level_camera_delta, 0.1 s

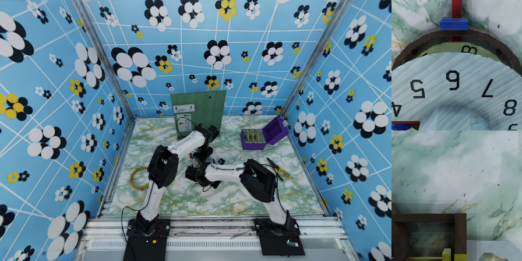R 100 868 378, 39 80 45, 76 0 -65, 15. L 27 812 452, 0 100 0, 65 0 76, 46. Camera 893, -1 77 64, 100 2 0

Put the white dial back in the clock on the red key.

R500501498499501501485 L502521501500500500454
